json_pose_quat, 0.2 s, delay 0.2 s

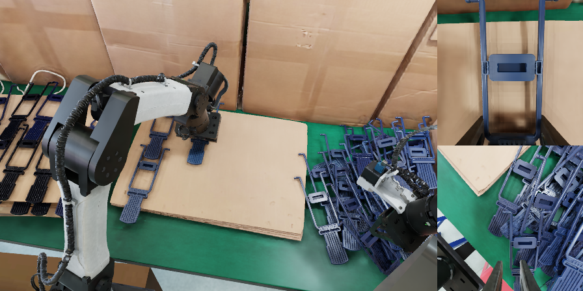R 191 -289 128, 18 32 -93, 73 -67 -9, 19. L 431 103 39, 38 0 -93, -2 -100 -1, 55. Camera -111 -32 728, 59 10 -80, 16 -99 0
{"right": {"position": [0.191, -0.289, 0.128], "rotation": [0.113, -0.903, -0.388, -0.145], "gripper": 0.019}, "left": {"position": [0.431, 0.103, 0.039], "rotation": [0.001, -0.981, 0.012, -0.191], "gripper": 0.055}}

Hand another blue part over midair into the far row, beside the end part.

{"right": {"position": [0.193, -0.288, 0.129], "rotation": [0.115, -0.902, -0.388, -0.150]}, "left": {"position": [0.429, 0.103, 0.039], "rotation": [0.002, -0.982, 0.013, -0.187], "gripper": 0.043}}
